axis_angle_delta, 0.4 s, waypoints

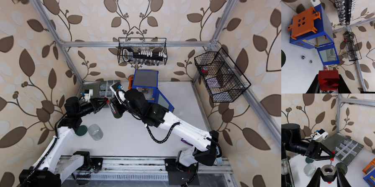R 233 87 403, 56 77 -30, 80 -60 -7, 26. L 300 169 291, 62 -76 -19, -14 -34 93, 28. Camera -127 -61 895, 63 2 -78, 1 -100 -2

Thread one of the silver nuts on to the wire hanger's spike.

right position: 0.7 0.9 -1.3; rotation: 0.47 -0.88 0.07 0.9; gripper: 0.0
left position: -0.4 -0.2 3.0; rotation: -0.17 -0.98 -0.07 5.7; gripper: 0.0
